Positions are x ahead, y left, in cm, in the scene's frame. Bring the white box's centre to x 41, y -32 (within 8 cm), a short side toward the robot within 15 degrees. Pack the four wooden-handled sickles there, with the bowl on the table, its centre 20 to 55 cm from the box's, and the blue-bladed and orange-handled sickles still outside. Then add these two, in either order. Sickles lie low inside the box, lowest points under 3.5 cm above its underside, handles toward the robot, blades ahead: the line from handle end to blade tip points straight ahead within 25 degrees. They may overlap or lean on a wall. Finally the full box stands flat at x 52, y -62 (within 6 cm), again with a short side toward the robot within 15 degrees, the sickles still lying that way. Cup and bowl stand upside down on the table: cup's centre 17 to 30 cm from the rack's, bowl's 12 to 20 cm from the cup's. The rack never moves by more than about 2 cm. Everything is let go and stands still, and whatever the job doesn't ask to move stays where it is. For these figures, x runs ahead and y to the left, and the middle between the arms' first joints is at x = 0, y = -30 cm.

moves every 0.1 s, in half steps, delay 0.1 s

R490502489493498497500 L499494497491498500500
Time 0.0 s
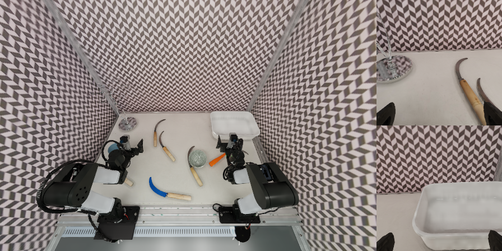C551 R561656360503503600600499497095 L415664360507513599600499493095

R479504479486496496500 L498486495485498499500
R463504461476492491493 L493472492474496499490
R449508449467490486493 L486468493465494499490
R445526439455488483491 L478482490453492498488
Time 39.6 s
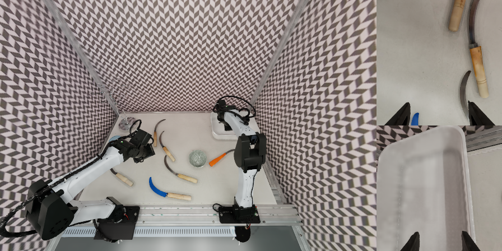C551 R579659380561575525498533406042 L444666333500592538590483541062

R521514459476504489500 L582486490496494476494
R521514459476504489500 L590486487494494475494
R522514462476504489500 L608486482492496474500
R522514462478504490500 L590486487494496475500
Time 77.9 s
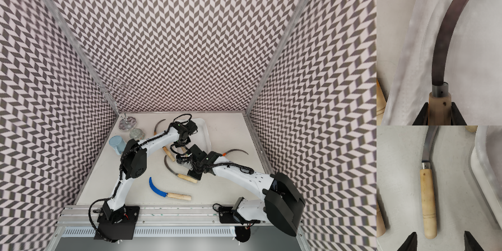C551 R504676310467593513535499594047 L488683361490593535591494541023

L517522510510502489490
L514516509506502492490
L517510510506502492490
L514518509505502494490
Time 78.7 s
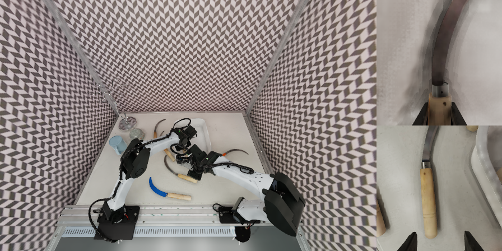C551 R504676310467593513535499594047 L490692363494592539591489540023

L504508500500502500513
L504508497498502499512
L500508496
L499510493
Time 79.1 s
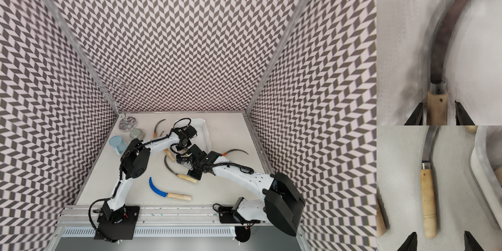C551 R504676310467593513535499594047 L491692363496591540591487540035

L497510492
L497510492
L497510492
L497484492
L497460492
L497416492
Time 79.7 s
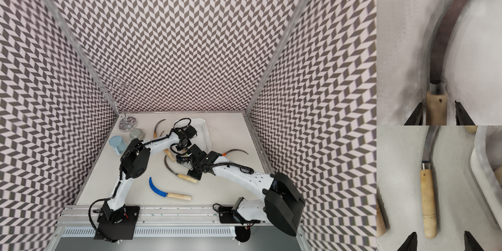C551 R504676310467593513535499594047 L490691363495592539591488540035

L500374496
L494344493
L484334486497500501500
L447376471497494501505
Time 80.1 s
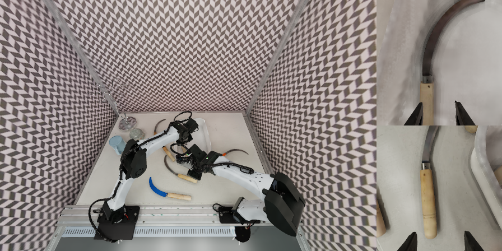C551 R504676310467593513535499594047 L493672366498591542590484540035

L415424460496486500505
L395464455494482499500
L395486469498478495506
L404494484504474491506
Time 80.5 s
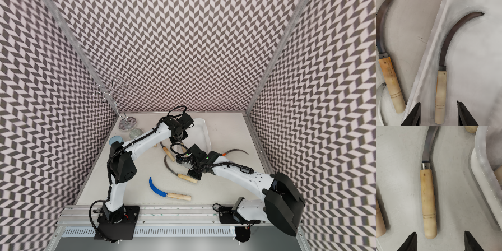C551 R504676310467593513535499594047 L480664359494592540588486545042

L411498487509474486500
L443492495509480486500
L447500499509482485505
L453510502511484485505
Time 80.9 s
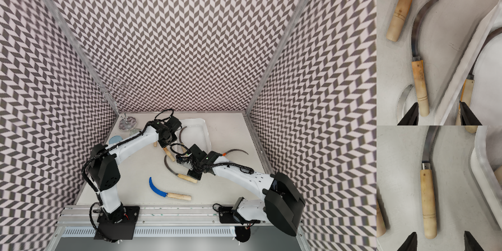C551 R504676310467593513535499594047 L468665356493591541583482553046

L446522497509484486500
L453516500509486486500
L474500508509488486500
L489502510508492488500
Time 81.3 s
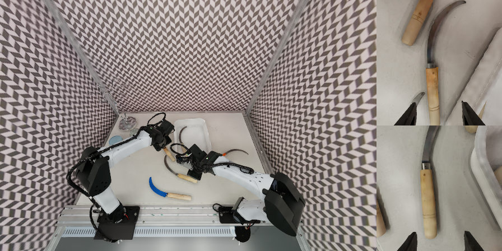C551 R504676310467593513535499594047 L459671354492591542579480558049

L496506509506494492500
L494512504503496493500
L492512503503496495500
L492510503503496495500
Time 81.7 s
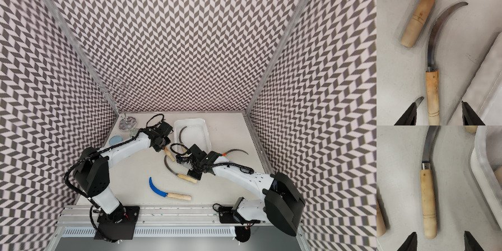C551 R504676310467593513535499594047 L459674355494590543578477559049

L494508504503496495500
L492508503503496495500
L492508503502496496500
L492504503
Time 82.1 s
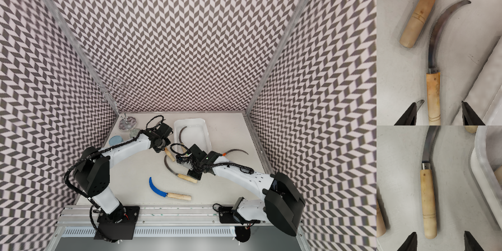C551 R504676310467593513535499594047 L459676355494590544577476559049

L494498504
L495498502
L493498501
L493500501
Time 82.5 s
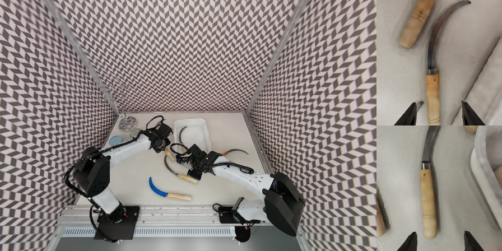C551 R504676310467593513535499594047 L459676356495589545577475559049

L491500500
L491500500
L492500498
L492500498
L492500498
L492500498
L492500498
L492500498
L495498497
L498496499
L501496498
